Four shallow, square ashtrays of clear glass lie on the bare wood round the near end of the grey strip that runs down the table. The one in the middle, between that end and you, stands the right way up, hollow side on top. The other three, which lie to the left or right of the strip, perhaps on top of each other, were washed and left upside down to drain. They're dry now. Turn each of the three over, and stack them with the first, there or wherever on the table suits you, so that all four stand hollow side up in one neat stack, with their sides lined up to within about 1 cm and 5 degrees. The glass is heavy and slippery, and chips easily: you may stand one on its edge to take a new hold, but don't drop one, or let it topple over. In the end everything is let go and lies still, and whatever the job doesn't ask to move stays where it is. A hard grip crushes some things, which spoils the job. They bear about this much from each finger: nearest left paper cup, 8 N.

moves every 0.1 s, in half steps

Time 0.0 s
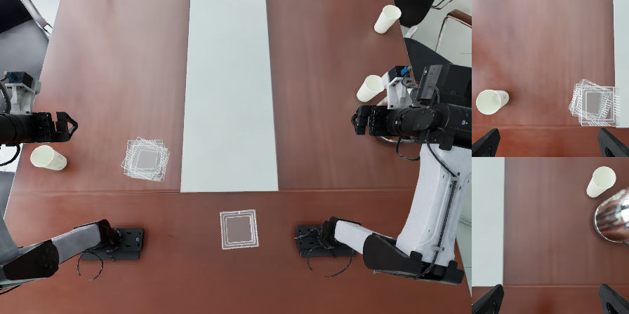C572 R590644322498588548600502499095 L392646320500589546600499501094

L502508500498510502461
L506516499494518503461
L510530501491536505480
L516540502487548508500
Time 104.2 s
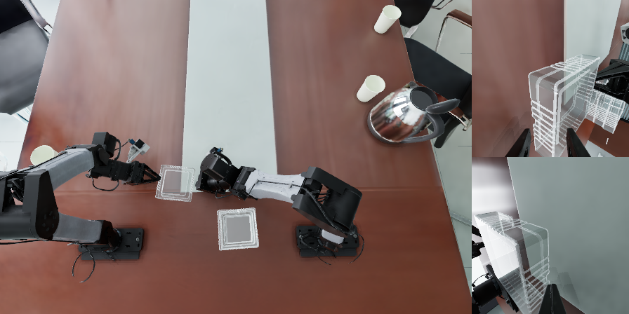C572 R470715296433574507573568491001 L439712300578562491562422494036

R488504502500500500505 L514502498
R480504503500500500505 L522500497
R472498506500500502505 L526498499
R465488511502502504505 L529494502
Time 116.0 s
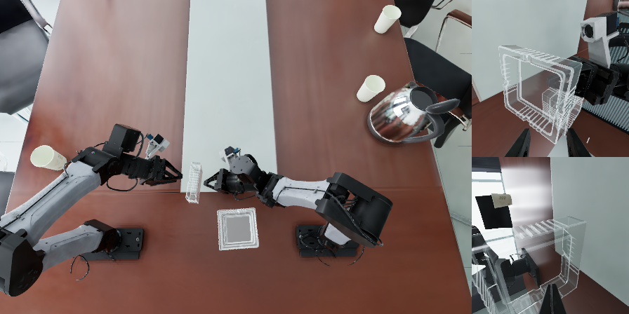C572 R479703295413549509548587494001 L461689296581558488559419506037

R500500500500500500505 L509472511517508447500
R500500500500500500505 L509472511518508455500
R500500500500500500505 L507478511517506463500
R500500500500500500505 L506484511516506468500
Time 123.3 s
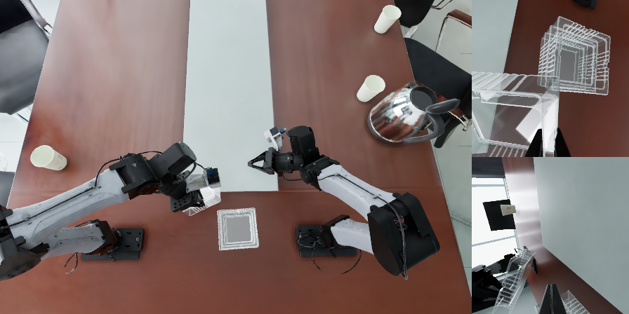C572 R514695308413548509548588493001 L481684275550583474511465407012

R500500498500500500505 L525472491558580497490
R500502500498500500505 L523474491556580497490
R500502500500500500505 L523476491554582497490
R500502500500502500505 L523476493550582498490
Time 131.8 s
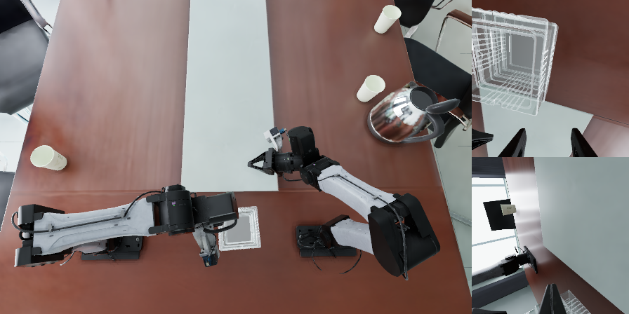C572 R514695308413548509547588493001 L484678268516599505405517475044

R500500500500500500505 L398484604500450502500
R500500500500500500505 L396486604501450504500
R500500500500500500505 L405488595499454504500
R500500500500500500505 L412488584499460504500
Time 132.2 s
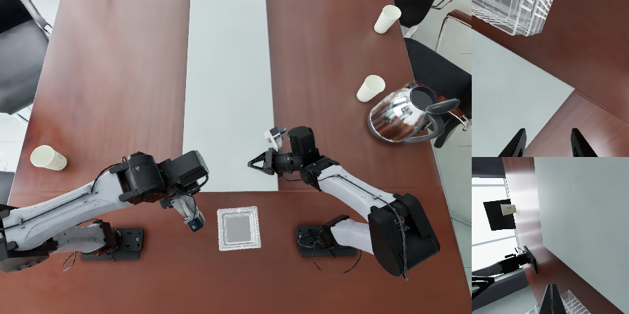C572 R514695308413548509547588493001 L471676284515599509414517452044

R500500500500500500505 L430492564499470504500
R500500500500500500505 L442496548499478504500
R500500500500500500505 L463498523499490504500
R500500500500500500505 L477500509
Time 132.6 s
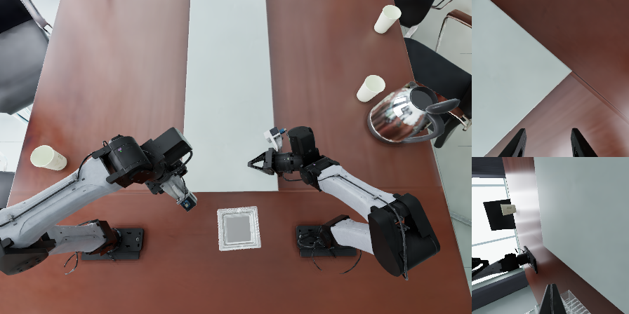C572 R514695308413548509547588493001 L462675294512599511424517437044

R500500500500500500505 L488500500
R500500500500500500505 L490500497
R500500500500500500505 L490500497
R500500500500500500505 L490500497
R500500500500500500505 L490500499
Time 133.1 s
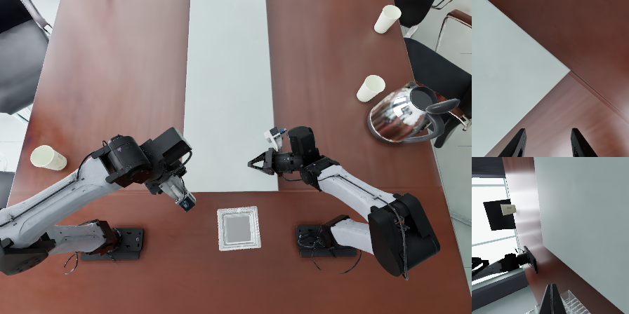C572 R514695308413548509547588493001 L461675294512599511423516438044

R500500500500500500505 L492500501
R500500500500500500505 L496500501
R500500500500500500505
R500500500500500500505
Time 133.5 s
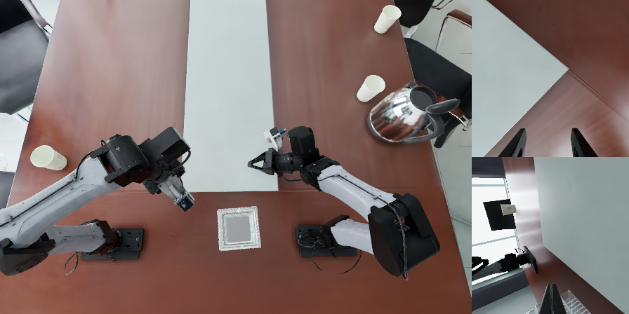C572 R514695308413548509547588493001 L460675294511599510423515438044

R500500500500500500505
R500500500500500500505
R500500500500500500505
R500500500500500500505
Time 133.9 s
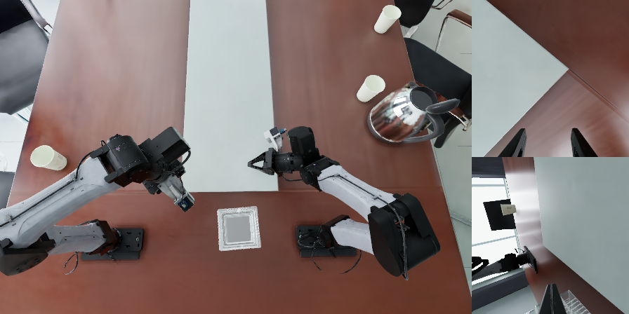C572 R514695308413548509547588493001 L460675294511599510423515438044

R500500500500500500505
R500500500500500500505
R500500500500500500505
R500500500500500500505
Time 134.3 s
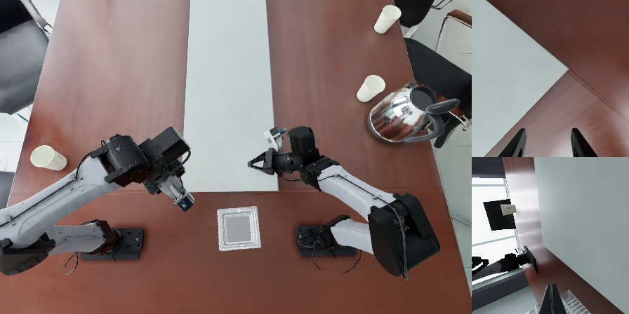C572 R514695308413548509547588493001 L460675294511599510423515438044

R500500500500500500505
R500500500500500500505
R500500500500500500505
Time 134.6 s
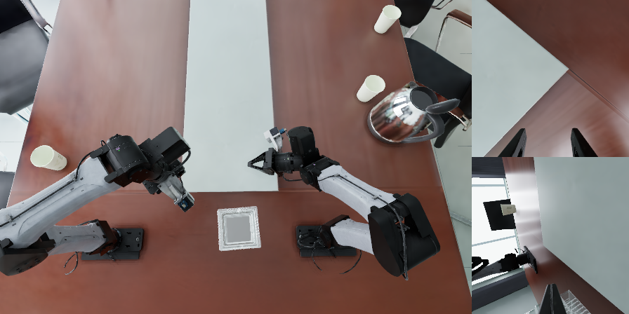C572 R514695308413548509547588493001 L460675294511599510423515438044

done
